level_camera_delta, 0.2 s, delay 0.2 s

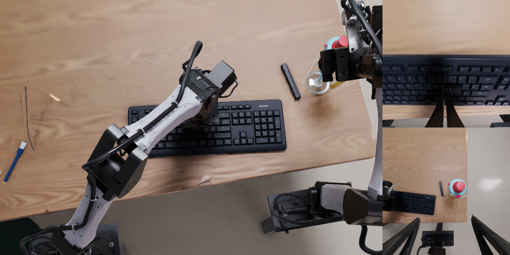R 320 874 410, -7 88 47, 99 -1 17, 92. L 10 1140 360, -2 100 3, 100 2 6, 2. Camera 1185, 0 96 29, 100 0 0

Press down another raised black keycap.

R500500500 L501499502501500499499
